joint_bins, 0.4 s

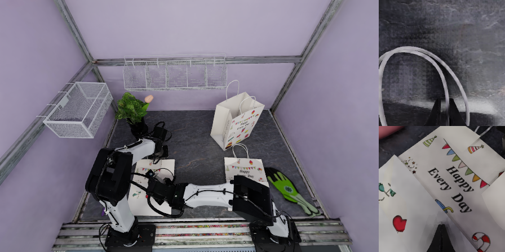R joints 76 126 85 -11 18 22, 190 209 39, 46 49 -74, 73 -68 0, 0. L joints -15 106 64 -30 -8 -21, 375 220 20, 31 5 -95, 11 -99 -1, 10. Camera -50 57 793, 64 -1 -77, -2 -100 0

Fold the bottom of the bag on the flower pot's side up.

128 128 126 130 127 127 0 128 128 128 128 127 129 85
